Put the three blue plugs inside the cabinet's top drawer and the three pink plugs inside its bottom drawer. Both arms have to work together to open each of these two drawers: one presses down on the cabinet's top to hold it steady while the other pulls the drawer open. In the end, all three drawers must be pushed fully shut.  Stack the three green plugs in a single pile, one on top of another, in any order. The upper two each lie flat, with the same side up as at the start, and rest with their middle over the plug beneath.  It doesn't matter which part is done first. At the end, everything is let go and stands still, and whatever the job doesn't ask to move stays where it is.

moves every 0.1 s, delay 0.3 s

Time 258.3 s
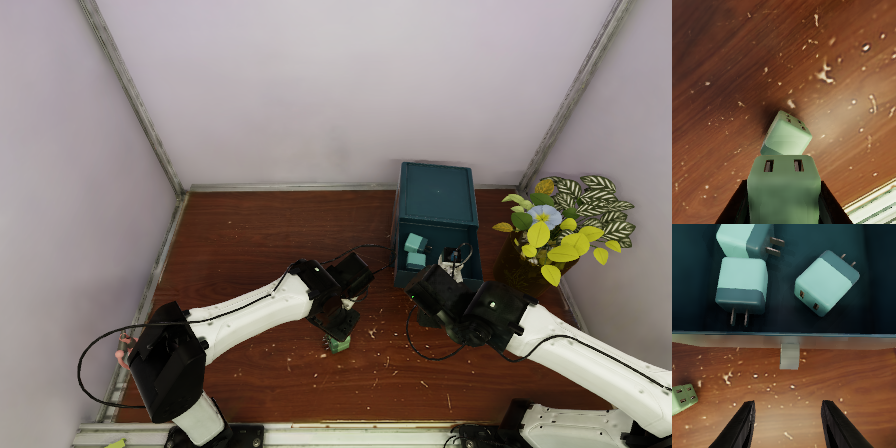C551 R553676339508580560599500488046 L501697335512598516581500441041

R503495503505501500500
R503495503505501500500
R504495503504501499500
R503496503504501500500
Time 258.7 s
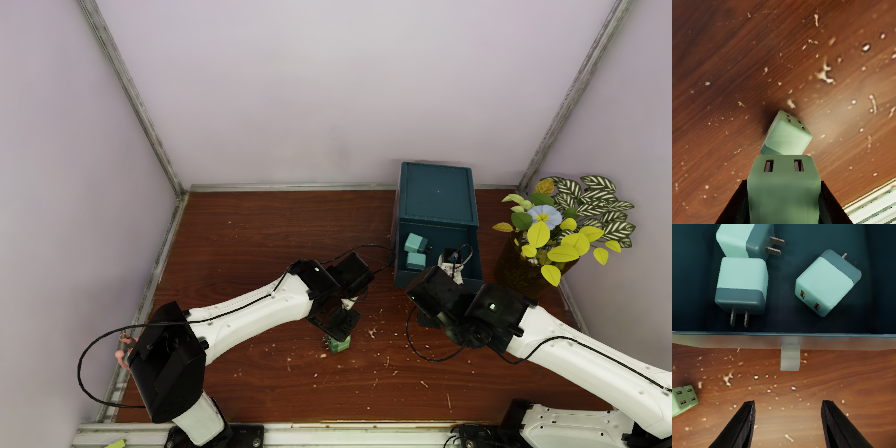C551 R553676340507579560599500488046 L501697335512598516581500441041

R502497502
R501499501
hold
hold
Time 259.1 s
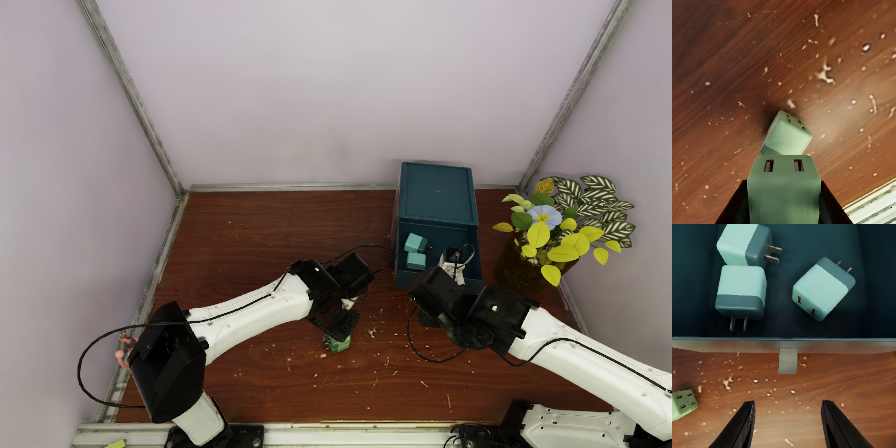C551 R554675340508577563599501487046 L501697335512598516581500441041

hold
hold
R501503506 L500500500500504500490
R501504512 L500500500500508501490
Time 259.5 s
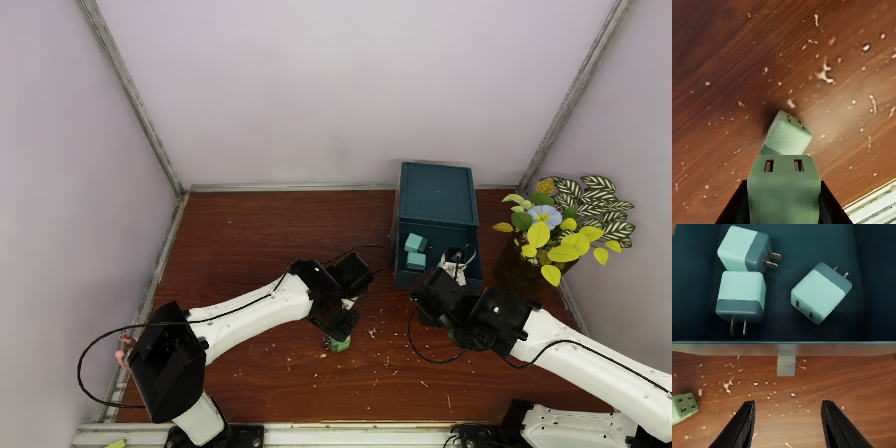C551 R554675341508576564599501487046 L501697335512598516580500441041

R503506524500500499500 L499501500500514501490
R502508533501499499500 L500501499500519501490
R501509541503498498500 L500500499499523500490
R499506545506496499500 L500500499499524500490
R496502537506496500500 L500500499499519499490
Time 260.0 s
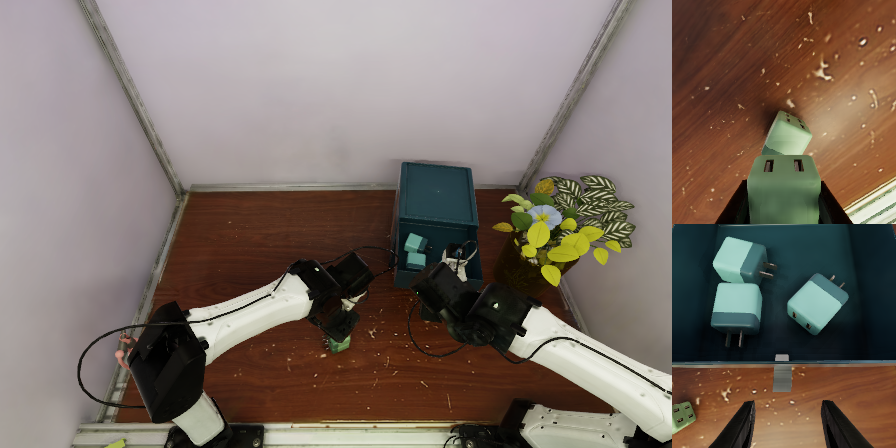C551 R556676346511575565599500484046 L500697335512598516574502432041

R496498540509496501500 L501500498499519499490
R496497544510496500500 L501500498498519499490
R497498540509497501500 L501500498498517499490
R497497544510497500500 L500500498498515498490
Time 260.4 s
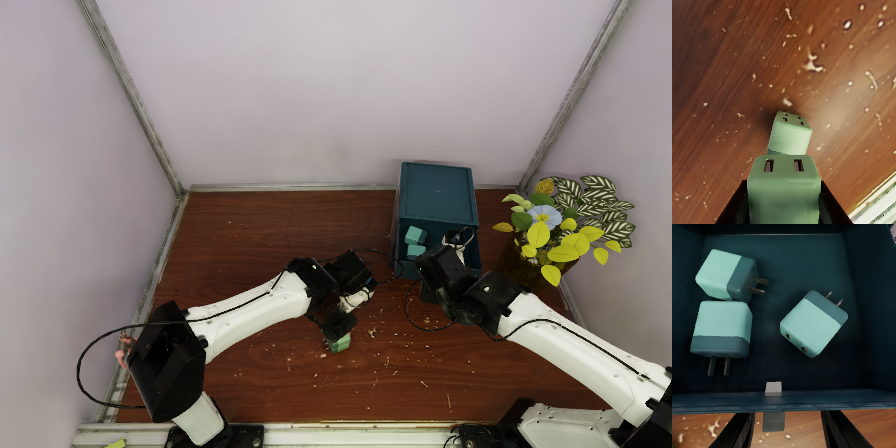C551 R558678357512572569599498484046 L500697335514598514559503419041

R497496546511496500500 L501500498498514498490
R497496542510496501500 L501500498498511498490
R497496543510496501500 L503512499498507498490
R497495544510496501500 L505524499498504498490
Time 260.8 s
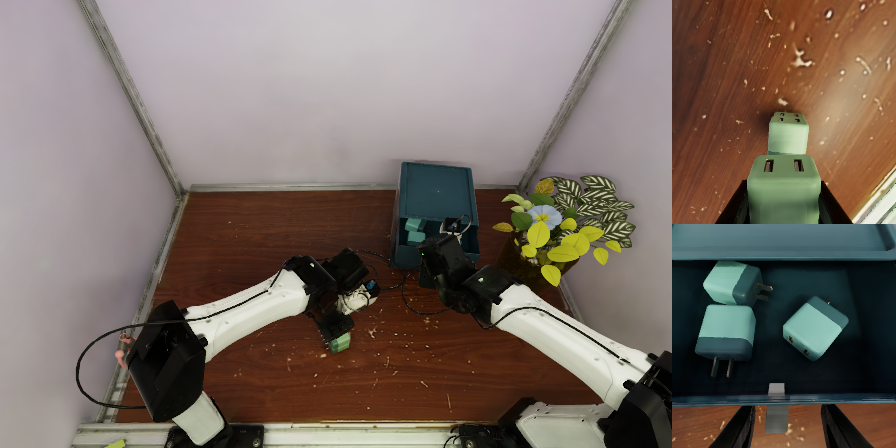C551 R559678368514566574599497484046 L500697335516598511545503411041

R497495542509497502500 L504524499498502499490
R496494538507497502500 L503519499
R495490531506496503500 L504512500
R494486527506496504500 L504511499
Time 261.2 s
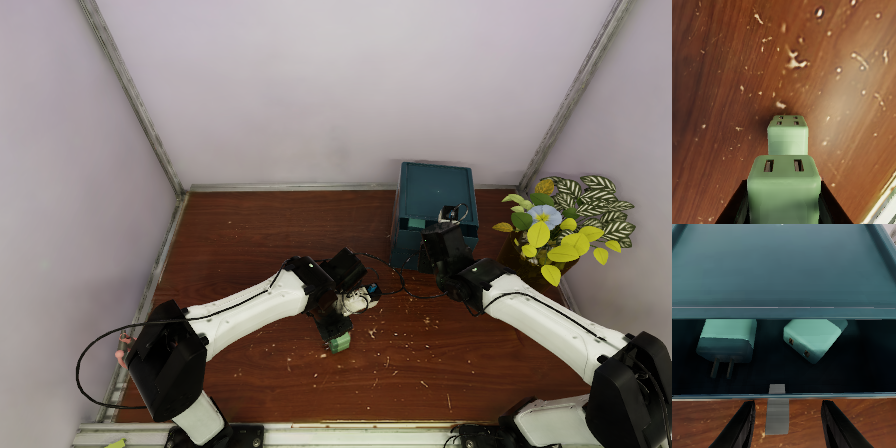C551 R561680379515560578599496484046 L500700335517598511540503409041

R493485521505497504500 L502511498497500500490
R492486517505497504500 L502512498496500500490
R492488514504497503500 L501511497496500500490
R493489512504498503500 L500508497
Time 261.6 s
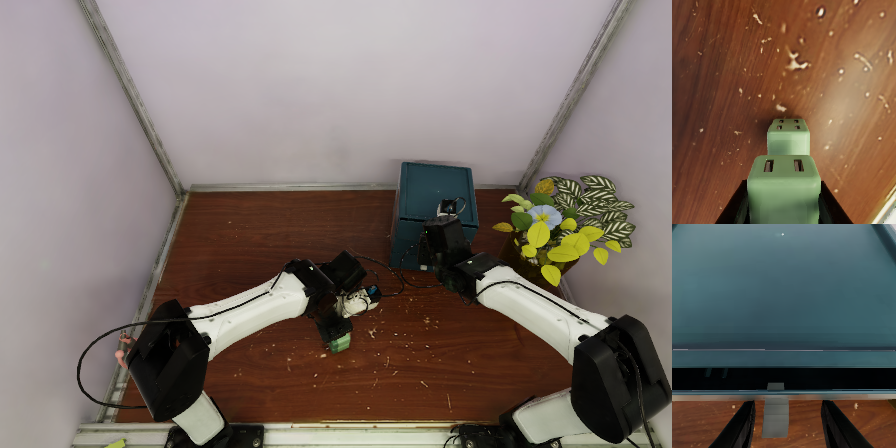C551 R562680384514559579599496485046 L501700336518598512540504408041

R494490512503498503500 L500508499
R494490511503498503500 L501511501
R495491510503498503500 L501511502
R497494506503499502500 L501509501
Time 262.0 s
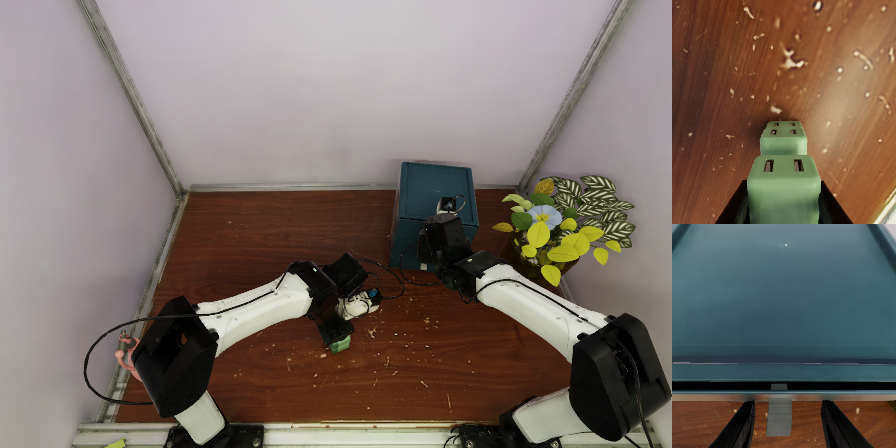C551 R561680385514558580599497486046 L501703335518598509540501408041

R496495495 L501504502
R495494486 L501501502
R494493472
R495493458
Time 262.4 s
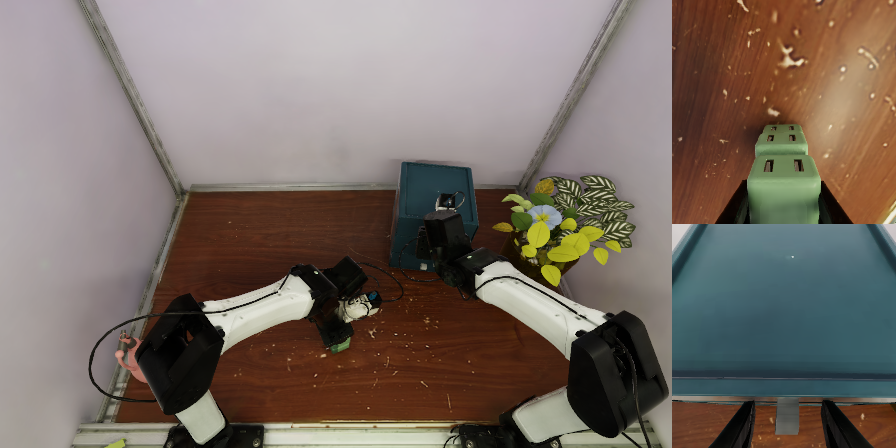C551 R560678387512558581599498487046 L502706335518598508540500408041

R499497461
R504503464497503499500 L499501500500500501519
R508510465495504498500 L499500500500500500519
R509516469494504497500 L499500500500500500515
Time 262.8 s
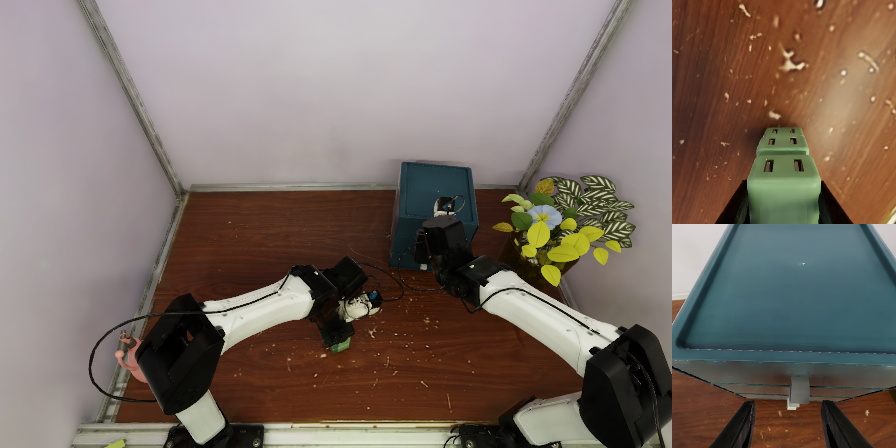C551 R556673380507553584600502490046 L502706335519598509540500408041

R509516476494503496500
R511514484495504496500 L498490499
R511515487495503496500 L496479498
R510514487495503496500 L495468498
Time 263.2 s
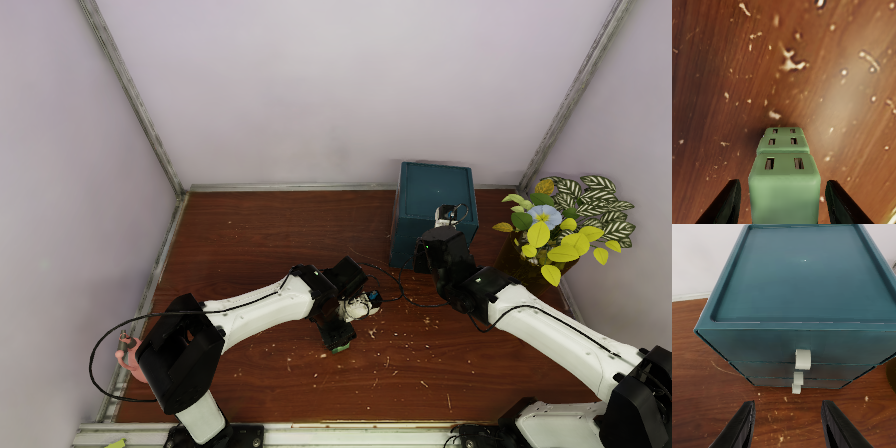C551 R555672375507553584599504490046 L502707335519598508540500408059

R509514487495503496500 L496460499
R508511489496502497500 L498457500502500498500
R505506492498501498500 L496462498
R503502496 L496471497
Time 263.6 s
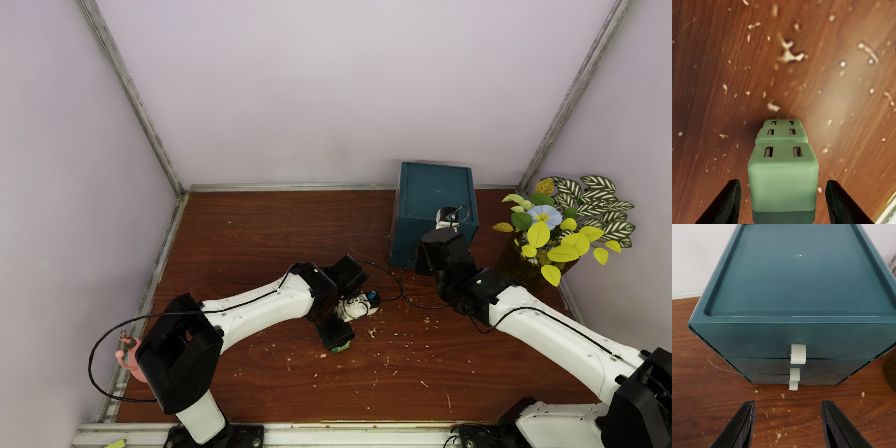C551 R557674373509555583599502488046 L501703335517598507540500408059

L495475496
L496476497
L498475499
L498475500503500498500
